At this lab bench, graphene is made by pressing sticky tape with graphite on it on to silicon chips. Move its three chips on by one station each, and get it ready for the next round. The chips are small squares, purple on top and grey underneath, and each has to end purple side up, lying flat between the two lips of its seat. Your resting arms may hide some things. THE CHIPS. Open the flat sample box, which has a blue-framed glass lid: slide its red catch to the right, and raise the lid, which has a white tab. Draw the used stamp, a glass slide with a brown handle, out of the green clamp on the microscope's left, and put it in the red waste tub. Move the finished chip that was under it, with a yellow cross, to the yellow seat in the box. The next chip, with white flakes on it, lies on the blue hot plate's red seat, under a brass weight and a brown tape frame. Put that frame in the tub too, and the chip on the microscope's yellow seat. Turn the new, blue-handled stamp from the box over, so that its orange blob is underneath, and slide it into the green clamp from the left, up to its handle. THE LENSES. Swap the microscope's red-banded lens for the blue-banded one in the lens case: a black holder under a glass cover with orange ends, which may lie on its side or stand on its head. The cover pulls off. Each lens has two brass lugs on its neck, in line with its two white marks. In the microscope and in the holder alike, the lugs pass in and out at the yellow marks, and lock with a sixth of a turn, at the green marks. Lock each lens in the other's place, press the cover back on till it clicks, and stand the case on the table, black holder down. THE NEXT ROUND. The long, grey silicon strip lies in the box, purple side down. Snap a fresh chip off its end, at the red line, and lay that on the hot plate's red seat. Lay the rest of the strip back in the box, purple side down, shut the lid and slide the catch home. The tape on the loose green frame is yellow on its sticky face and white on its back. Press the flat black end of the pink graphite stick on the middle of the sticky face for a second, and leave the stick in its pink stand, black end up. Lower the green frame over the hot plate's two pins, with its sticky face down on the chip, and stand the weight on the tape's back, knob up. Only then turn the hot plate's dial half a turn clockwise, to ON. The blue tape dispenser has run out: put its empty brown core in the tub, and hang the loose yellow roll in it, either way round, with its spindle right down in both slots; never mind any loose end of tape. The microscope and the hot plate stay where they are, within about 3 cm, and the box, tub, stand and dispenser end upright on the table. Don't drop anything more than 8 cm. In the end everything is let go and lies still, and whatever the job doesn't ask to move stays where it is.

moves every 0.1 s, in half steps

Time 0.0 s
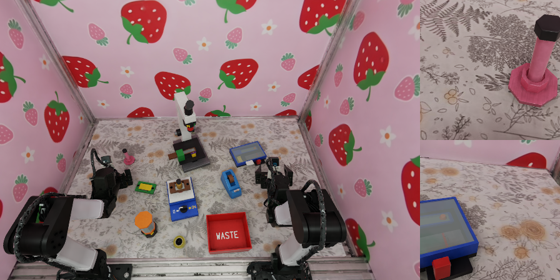C550 R564697383514524596598482490095 L397705381475547585596504526095

R489504504491492502486
R480510506483484505486
R468512510476476508478
R462510515474472509485
R457518512469468510478
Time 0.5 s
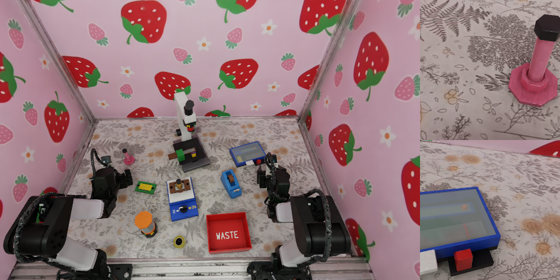C550 R559699384503535594599485502063 L397705381475547585596504526095

R456528508465466512485
R456528504467468512488
R461524503471470511495
R465518501476474508500
R477510502485482505500
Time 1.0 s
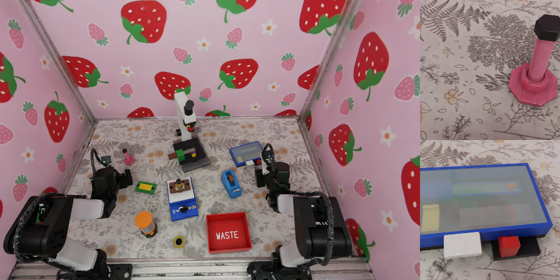C550 R552703385485550585598493521047 L397705381475547585596504526095

R481508503487486506500
R483508503487486506500
R482508507487486506500
R482506509487486506500
R482508507487486504500
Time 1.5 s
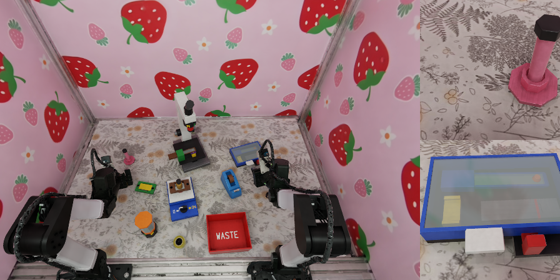C550 R549705385477556580596498528047 L397705381475547585596504526095

R489504504489490502500
R493502503493492503500
R497500504
R499498506
R500496508
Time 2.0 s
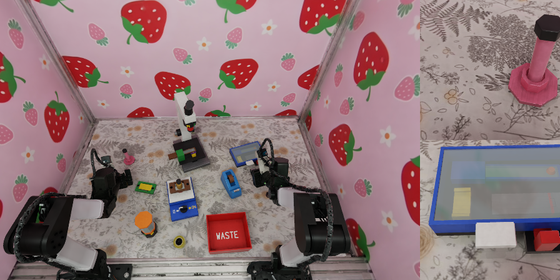C550 R548706384474559577595500532047 L397705381475547585596504526095

R500494508
R500492508
R502492509
R502492511
R502492511
R500492510
R500492510
R500492510
R502492511
R502492511
R500494508
R501496506
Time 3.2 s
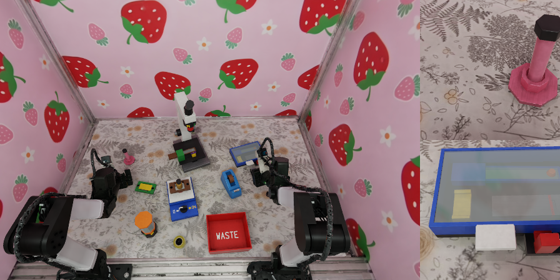C550 R548706385474559577595500532047 L397705381475547585596504526095

R501496506
R501496506
R501496504
R501496506
R501496504
R501496504
R502496502
R501496504
R501496504
R501496504
R501496504
R501496504
R494506521
R486518540
R482526553502498500500
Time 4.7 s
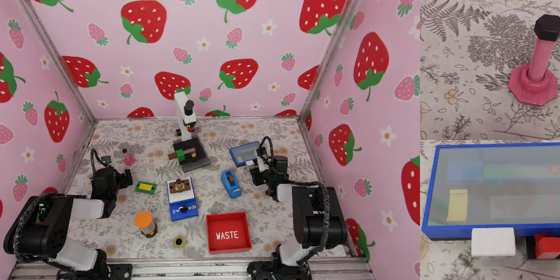C550 R547709388473561575595502533047 L397705381475547585596504526095

R482524560506500499500
R484512552510500500500
R487504544512502500500
R491500535510504500500
R492500529510504500500
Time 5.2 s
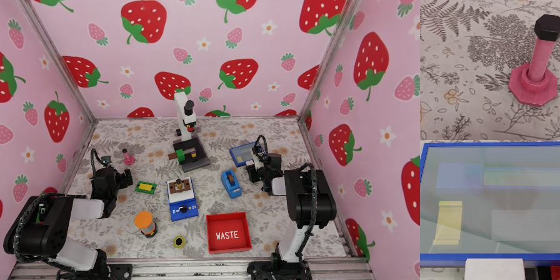C550 R545715394473561574594501534047 L397705381475547585596504526095

R493502527508504500500
R495504526508504502500
R496500522506502501500
R495494517506502501500
R497490514506502499500
